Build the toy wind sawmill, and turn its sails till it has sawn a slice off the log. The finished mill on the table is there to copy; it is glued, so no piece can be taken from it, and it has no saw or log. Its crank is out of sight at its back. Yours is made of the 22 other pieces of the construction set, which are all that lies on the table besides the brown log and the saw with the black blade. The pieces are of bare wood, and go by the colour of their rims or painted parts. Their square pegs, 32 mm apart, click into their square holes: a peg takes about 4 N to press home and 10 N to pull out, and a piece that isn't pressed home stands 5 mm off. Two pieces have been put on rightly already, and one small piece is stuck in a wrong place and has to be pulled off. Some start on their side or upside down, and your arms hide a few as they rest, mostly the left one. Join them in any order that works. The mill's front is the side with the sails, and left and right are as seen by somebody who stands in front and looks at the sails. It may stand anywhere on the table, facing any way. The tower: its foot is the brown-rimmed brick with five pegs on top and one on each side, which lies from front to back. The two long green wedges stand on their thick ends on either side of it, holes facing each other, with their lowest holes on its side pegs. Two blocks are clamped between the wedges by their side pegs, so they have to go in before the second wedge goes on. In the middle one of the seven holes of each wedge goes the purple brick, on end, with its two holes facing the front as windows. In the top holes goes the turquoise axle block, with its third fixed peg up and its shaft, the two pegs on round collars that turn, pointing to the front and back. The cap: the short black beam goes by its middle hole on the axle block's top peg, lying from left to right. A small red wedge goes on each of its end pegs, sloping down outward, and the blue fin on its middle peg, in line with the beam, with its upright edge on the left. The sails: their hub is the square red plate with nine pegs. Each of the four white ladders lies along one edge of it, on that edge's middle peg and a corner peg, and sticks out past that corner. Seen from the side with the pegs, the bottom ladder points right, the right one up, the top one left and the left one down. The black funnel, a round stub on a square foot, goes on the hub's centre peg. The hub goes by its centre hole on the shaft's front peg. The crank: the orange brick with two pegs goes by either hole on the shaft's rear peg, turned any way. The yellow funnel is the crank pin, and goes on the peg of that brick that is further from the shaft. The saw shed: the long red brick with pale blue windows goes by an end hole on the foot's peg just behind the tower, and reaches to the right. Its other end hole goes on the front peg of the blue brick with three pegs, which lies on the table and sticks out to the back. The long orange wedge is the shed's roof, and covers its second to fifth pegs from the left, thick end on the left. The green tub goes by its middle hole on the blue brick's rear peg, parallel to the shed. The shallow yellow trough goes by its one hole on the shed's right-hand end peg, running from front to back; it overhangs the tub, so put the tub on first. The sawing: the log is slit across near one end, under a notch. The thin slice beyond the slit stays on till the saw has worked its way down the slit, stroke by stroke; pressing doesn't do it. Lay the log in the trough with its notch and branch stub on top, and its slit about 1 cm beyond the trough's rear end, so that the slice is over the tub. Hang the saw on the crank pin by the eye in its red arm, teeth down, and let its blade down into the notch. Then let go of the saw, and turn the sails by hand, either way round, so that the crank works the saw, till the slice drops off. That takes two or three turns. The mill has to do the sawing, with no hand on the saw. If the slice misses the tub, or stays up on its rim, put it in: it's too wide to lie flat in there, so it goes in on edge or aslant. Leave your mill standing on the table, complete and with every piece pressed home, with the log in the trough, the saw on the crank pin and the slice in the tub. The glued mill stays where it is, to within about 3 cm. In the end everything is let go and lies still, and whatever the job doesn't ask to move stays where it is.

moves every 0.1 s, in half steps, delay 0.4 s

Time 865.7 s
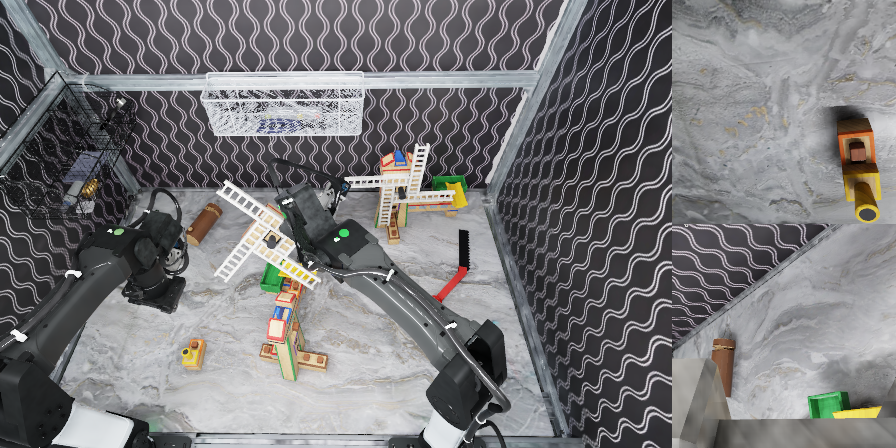C552 R480653375478561576577558475030 L406687340485599505597516481045

L546556477474484489500
L546556477482490491500
L540552484487492494500
L535546487491494495500
